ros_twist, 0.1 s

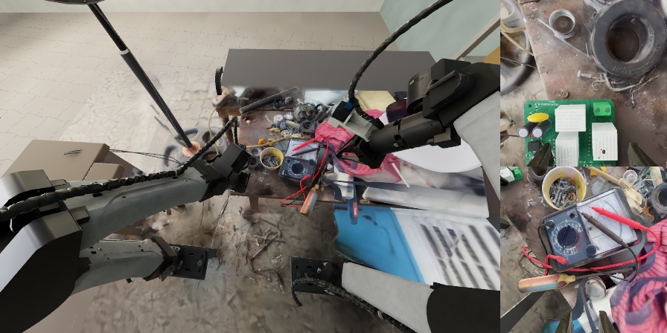R 303 -229 203, 23 35 -91, 82 -57 -1, 22. L 277 66 28, 40 -10 -91, -25 -97 0, 60. Camera 66 -18 574, 43 7 -90, 9 -100 -3

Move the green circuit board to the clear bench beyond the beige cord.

right_twist: {linear: {x: 0.000, y: 0.000, z: 0.000}, angular: {x: 0.00, y: 0.00, z: 0.00}}
right_gripper: {position: 0.022}
left_twist: {linear: {x: 0.000, y: 0.000, z: 0.000}, angular: {x: 0.00, y: 0.00, z: 0.00}}
left_gripper: {position: 0.060}
